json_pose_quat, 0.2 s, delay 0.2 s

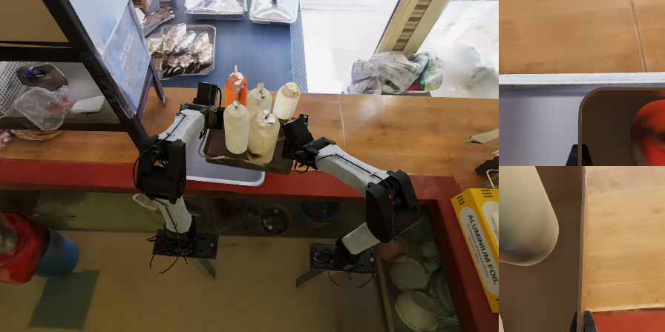R 339 -79 115, 58 4 -81, -4 -100 -8, 3. L 433 219 116, 56 -3 -83, -7 -100 -1, 2. Camera -192 44 947, 47 3 -88, 9 -100 1
{"right": {"position": [0.339, -0.079, 0.115], "rotation": [0.032, -0.951, 0.033, -0.305], "gripper": 0.003}, "left": {"position": [0.433, 0.219, 0.116], "rotation": [0.005, 0.956, -0.033, 0.291], "gripper": 0.002}}

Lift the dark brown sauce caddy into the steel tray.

{"right": {"position": [0.343, -0.022, 0.129], "rotation": [-0.018, -0.939, 0.033, -0.342], "gripper": 0.000}, "left": {"position": [0.435, 0.279, 0.131], "rotation": [0.032, 0.942, -0.034, 0.332], "gripper": 0.000}}
